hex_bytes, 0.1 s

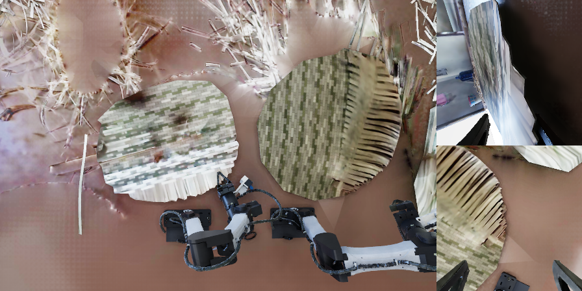R 720 838 -241, 41 89 20, 43 1 -90, 93. L 121 1098 -135, -32 46 83, 13 89 -44, 50. Camera 1143, 10 99 0, 99 -10 0

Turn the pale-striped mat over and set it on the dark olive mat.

8008008008008008000008008008007F980280675E
